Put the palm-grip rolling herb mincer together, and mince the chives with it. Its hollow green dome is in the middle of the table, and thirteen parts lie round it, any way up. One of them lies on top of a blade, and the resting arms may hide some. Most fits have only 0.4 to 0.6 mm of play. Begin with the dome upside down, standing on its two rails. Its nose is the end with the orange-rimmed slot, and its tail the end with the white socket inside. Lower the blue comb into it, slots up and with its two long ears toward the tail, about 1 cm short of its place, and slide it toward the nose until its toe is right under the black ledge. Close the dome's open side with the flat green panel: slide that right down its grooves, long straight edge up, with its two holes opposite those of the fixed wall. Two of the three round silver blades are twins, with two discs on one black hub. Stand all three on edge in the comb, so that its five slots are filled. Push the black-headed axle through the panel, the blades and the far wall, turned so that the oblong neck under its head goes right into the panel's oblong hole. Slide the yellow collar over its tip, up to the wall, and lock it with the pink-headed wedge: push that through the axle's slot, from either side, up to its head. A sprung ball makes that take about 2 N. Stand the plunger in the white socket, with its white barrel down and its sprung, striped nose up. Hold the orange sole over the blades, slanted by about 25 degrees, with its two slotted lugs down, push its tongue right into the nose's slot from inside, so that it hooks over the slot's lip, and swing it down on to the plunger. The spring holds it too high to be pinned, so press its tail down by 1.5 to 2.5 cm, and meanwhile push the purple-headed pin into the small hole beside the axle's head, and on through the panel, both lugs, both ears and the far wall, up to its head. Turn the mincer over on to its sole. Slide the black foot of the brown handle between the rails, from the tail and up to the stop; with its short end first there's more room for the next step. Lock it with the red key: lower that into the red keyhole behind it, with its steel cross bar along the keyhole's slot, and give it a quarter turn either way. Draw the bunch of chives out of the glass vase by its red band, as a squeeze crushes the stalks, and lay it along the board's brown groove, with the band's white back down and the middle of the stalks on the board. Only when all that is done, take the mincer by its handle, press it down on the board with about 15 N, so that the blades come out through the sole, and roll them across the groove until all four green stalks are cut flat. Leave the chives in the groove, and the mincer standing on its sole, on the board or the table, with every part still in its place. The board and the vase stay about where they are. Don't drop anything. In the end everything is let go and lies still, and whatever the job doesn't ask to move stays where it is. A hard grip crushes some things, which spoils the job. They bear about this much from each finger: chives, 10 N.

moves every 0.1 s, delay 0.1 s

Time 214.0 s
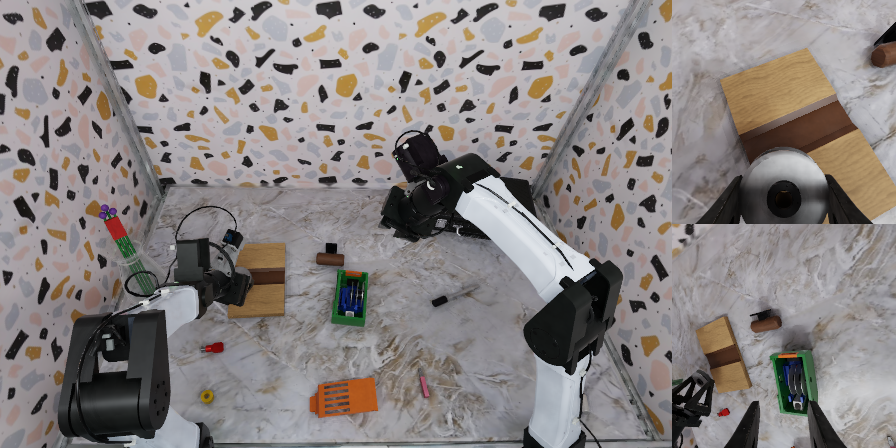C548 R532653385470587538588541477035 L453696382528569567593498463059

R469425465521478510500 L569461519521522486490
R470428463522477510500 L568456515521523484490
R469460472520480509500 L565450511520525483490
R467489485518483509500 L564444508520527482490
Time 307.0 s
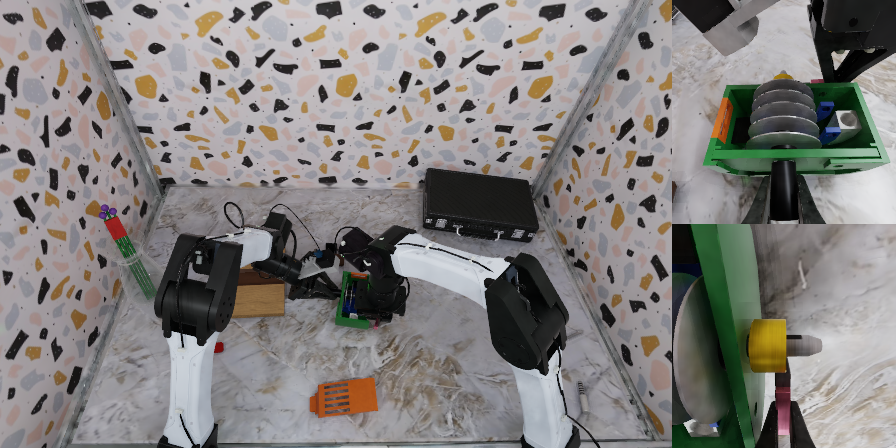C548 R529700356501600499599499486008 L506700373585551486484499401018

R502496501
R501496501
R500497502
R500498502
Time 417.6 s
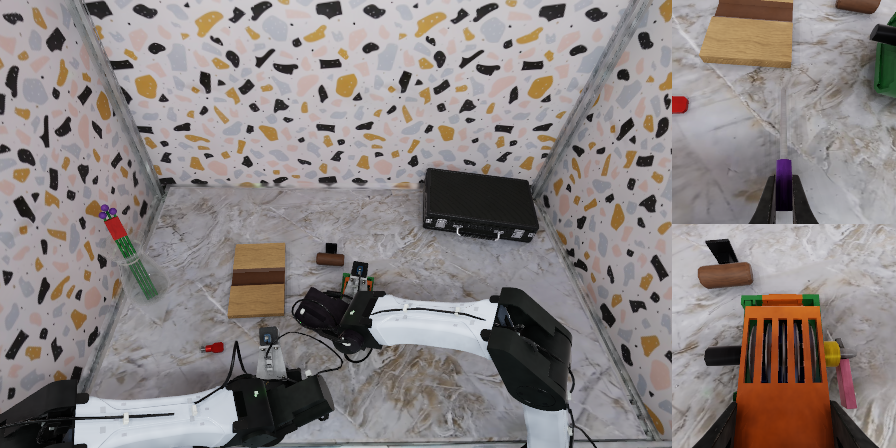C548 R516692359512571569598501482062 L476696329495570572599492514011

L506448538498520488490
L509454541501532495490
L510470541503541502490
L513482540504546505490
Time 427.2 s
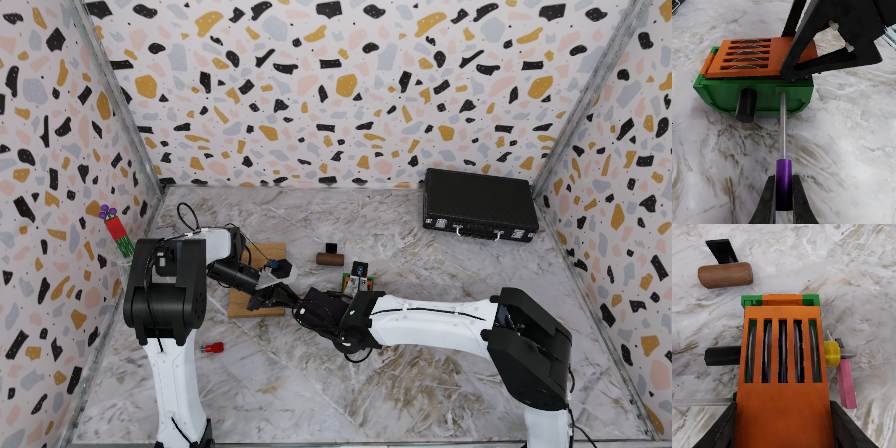C548 R516692359512571569598501482062 L485698365586550486483500401011

L500500501502501503490
L500500501502501503490
L500500501502501503490
L499500501502501503490
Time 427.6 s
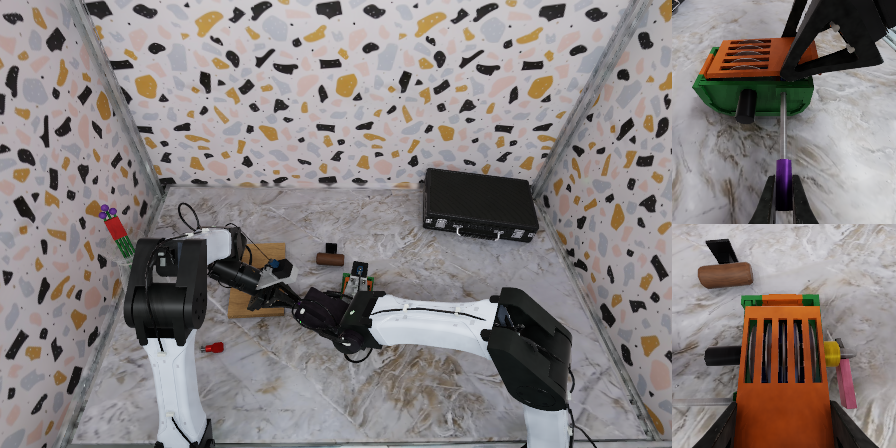C548 R516692359512571569598501482062 L485698365586550485483500401011

L499500501502501503490
L498500501502501503490
L498500501502500503490
L498501501
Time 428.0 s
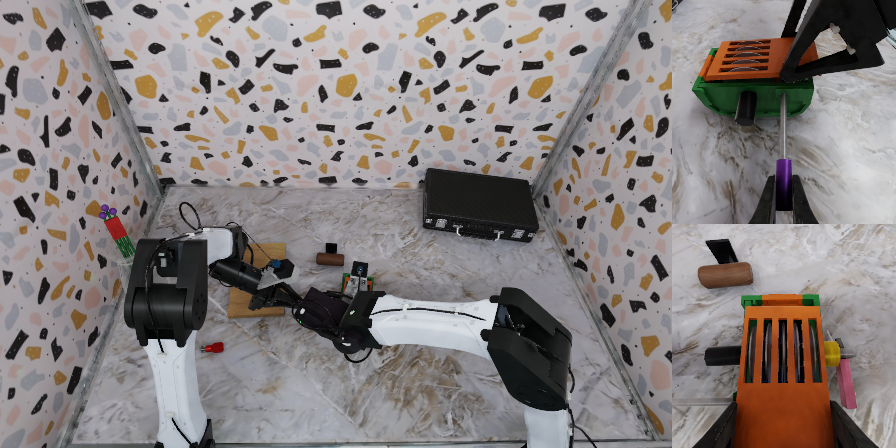C548 R516692359512571569598501482062 L486698365585551485483501402011

L498502500
L498502500
L498502500
L498502500
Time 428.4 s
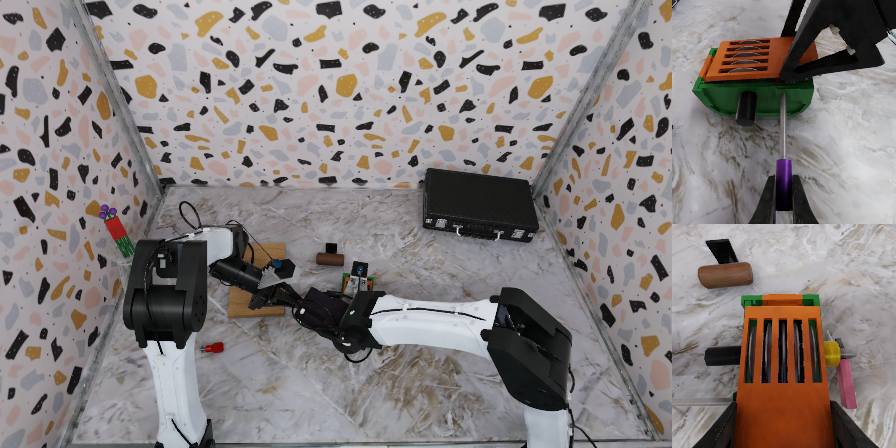C548 R516692359512571569598501482062 L486697365584552486482501402011

L498502500
L503502499
L507502498
L508501499500501500490
L510501499
L512501498
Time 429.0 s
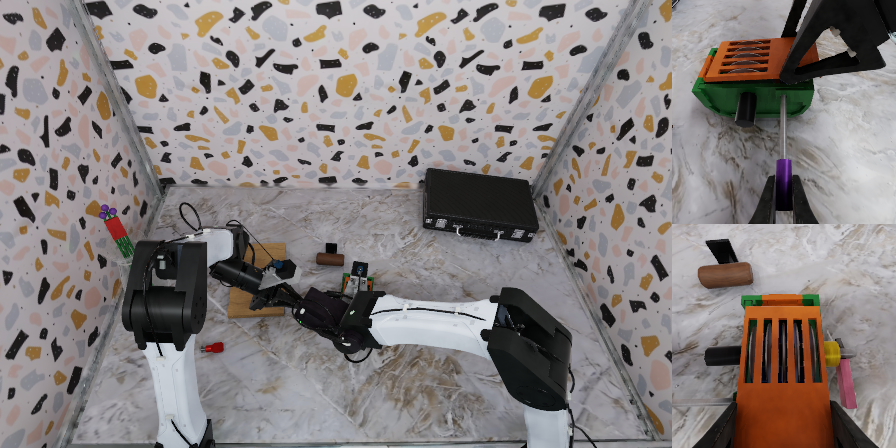C548 R516692359512571569598501482062 L486697365584552486483501401011

L510501499
L510501498
L509501498
L508501498
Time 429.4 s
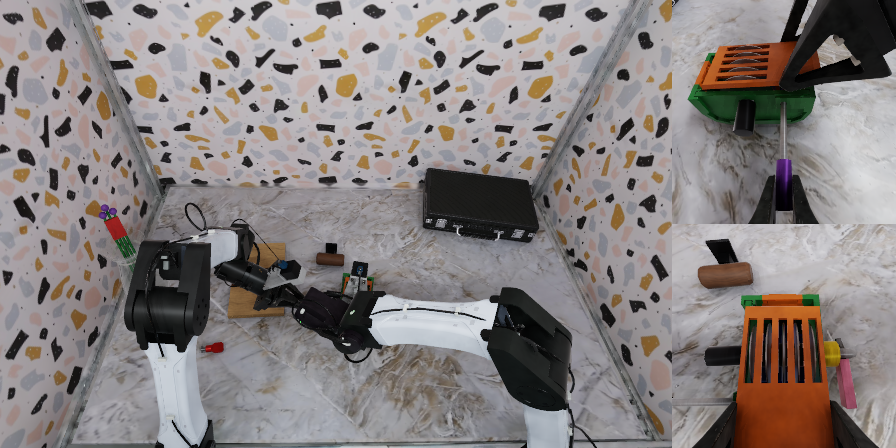C548 R516692359512571569598501482062 L489697364584552486483501402011

L506501499
L504501499
L503501499
L503501499
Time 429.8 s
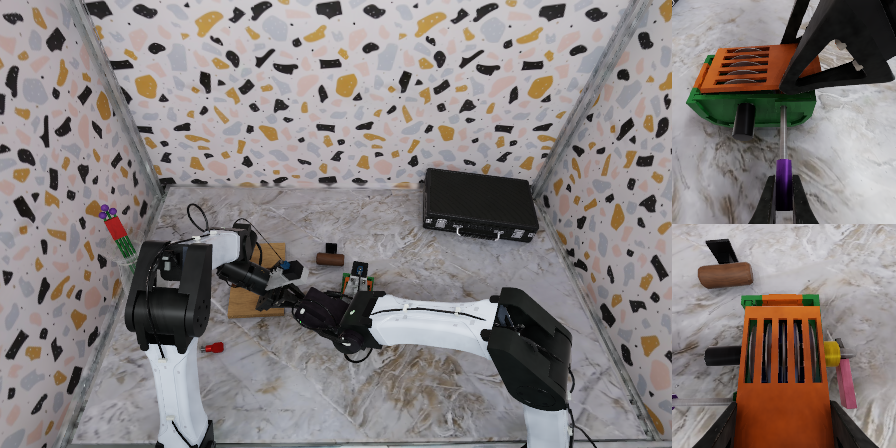C548 R516692359512571569598501482062 L490697364584552486483501402011

L503501499
L503501499
L502501499
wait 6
L505501499
L508501498
L510501498
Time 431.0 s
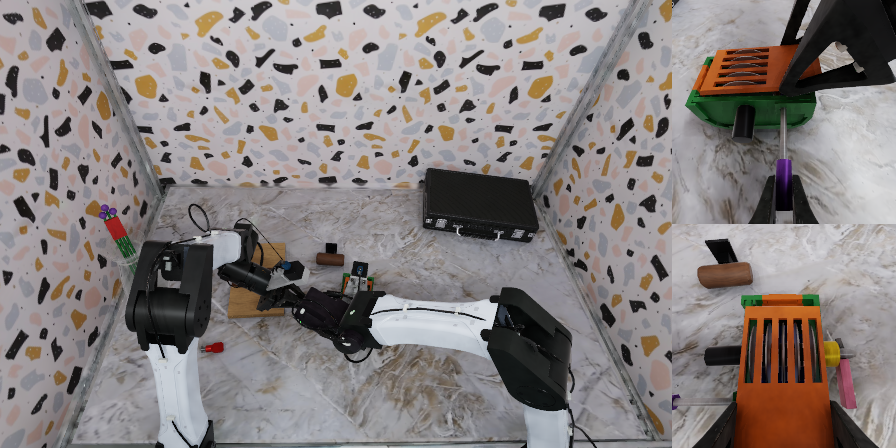C548 R516692359512571569598501482062 L491697364584552486482502402011

L509500498
L506500498
L503499498
L503499498
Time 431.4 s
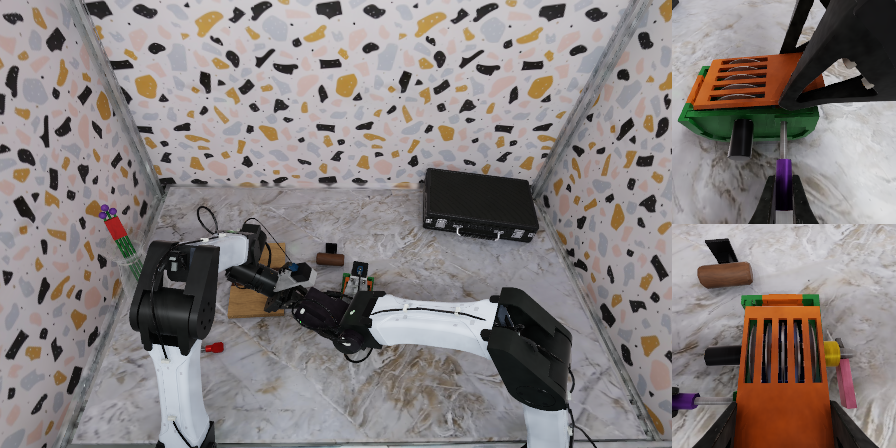C548 R516692359512572569598501482062 L494698364585551485481502402011

L503499498
L502499499
hold
hold
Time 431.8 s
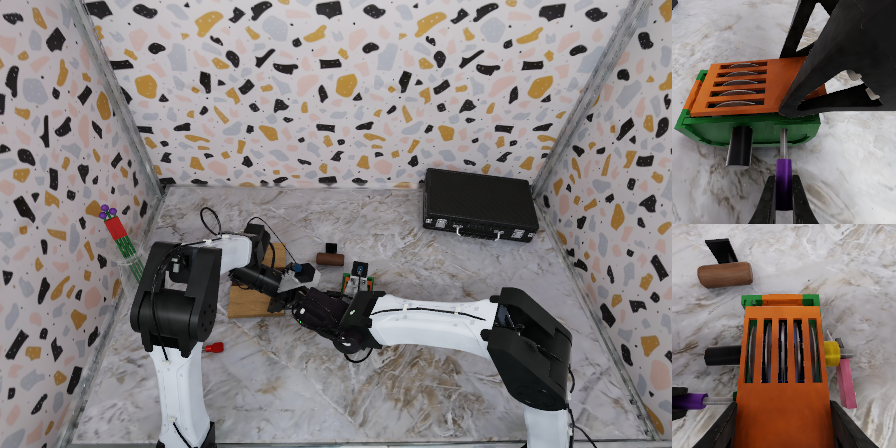C548 R516692359512572569598501482062 L496698363584551485481502402011

L497499499
L497499499
L497500499
L497499499
